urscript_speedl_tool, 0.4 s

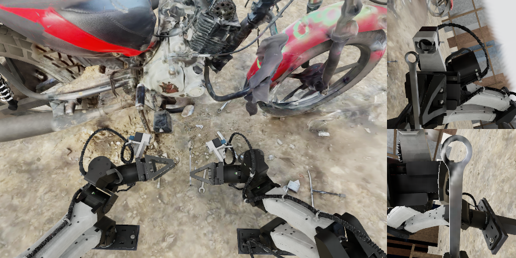R 13 659 247, -100 5 1, 5 96 28, 6. L -57 608 258, 97 -5 23, 2 -95 -30, 69. Camera 1048, 2 85 53, 100 -2 0

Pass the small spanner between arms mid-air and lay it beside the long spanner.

speedl(in_tool([0.000, -0.002, -0.001, 0.00, 0.01, -0.01]), a=5) # right
rq_move(255) # right
speedl(in_tool([0.001, -0.006, 0.001, 0.01, -0.01, -0.01]), a=5) # left
rq_move(71) # left
